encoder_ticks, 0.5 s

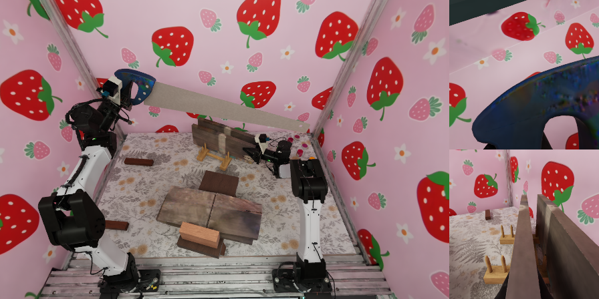R joints 3 138 79 56 -62 -2, 540 -136 126, 44 90 -1, 90 -44 -2, 19. L joints 8 98 89 41 32 18, 497 295 519, 80 -41 45, -15 -84 -52, 27. Camera -122 -29 871, 66 0 -75, 0 -100 0
2078,3616,2946,2680,1341,2029,19,2142,3164,3058,2514,2416,2250,27

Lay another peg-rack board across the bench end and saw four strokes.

2084,3557,2965,2660,1342,2022,0,2142,3164,3058,2514,2416,2250,0
